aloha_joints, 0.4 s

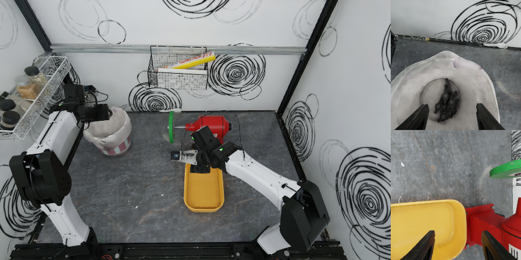R joints 38 85 68 -37 -3 -53, 301 -56 187, 43 39 -81, 89 -6 44, 59. L joints 8 108 100 -39 11 -1, 515 338 229, 68 -12 -72, 2 -98 17, 59. Camera -133 -55 883, 64 -1 -76, -1 -100 1
[0.132, 1.892, 1.740, -0.675, 0.196, -0.022, 0.65, 0.655, 1.475, 1.181, -0.652, -0.049, -0.921, 0.64]

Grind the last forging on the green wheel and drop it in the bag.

[0.130, 1.784, 1.665, -0.723, 0.202, -0.029, 0.66, 0.655, 1.475, 1.181, -0.651, -0.049, -0.921, 0.66]
